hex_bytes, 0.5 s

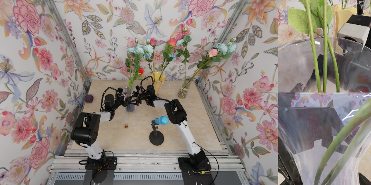R -80 750 562, -97 0 -23, -23 14 96, 75. L -86 713 568, 66 15 73, 75 -12 -65, 60. Camera 881, 0 77 64, 100 0 0

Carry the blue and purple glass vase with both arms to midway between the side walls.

8F77FF7FF80283C769A5A90E8167FF7F18A689BCA3
